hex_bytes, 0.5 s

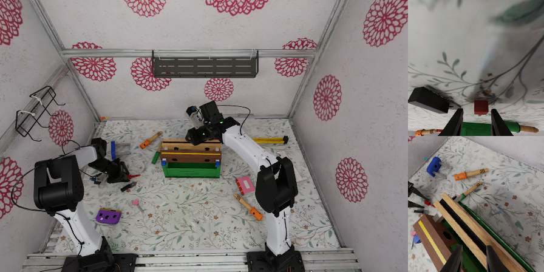R -63 671 554, -61 70 38, 70 25 67, 30. L -370 858 466, 39 91 11, -27 0 96, 35. Camera 881, -1 77 64, 100 1 0

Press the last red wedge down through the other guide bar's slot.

800800800800800800ABA7F67F98078008008009B9
